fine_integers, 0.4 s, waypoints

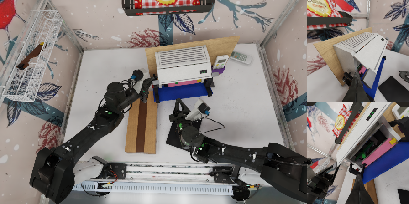R 280 -41 205, 98 19 -3, 9 -62 -78, 0. L 361 70 244, 69 -71 -15, -72 -69 -3, 0. Camera 0 5 853, 39 8 -92, 3 -100 -8
28010,-4111,20487,-17401,6367,-15441,0,36078,6961,24387,18927,-8333,16521,0

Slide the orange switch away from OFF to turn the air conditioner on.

27881,-3241,21816,-14649,8807,-12923,0,34597,6154,23912,18727,-8580,15720,0
